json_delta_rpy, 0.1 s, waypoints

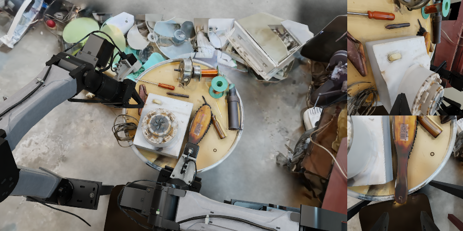R 87 -40 98, 42 -11 -90, -23 -97 2, 45. L 266 102 112, -6 -67 -74, -10 -73 68, 0. Camera 53 -21 822, 26 3 -97, 12 -99 0

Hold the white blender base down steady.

{"right": {"position": {"x": 0.7, "y": 2.0, "z": -2.8}, "rotation": {"roll": 0.2, "pitch": -2.0, "yaw": 0.2}, "grip": 0.51}, "left": {"position": {"x": -6.1, "y": -4.6, "z": -1.4}, "rotation": {"roll": -1.8, "pitch": 2.3, "yaw": -0.3}, "grip": 0.01}}
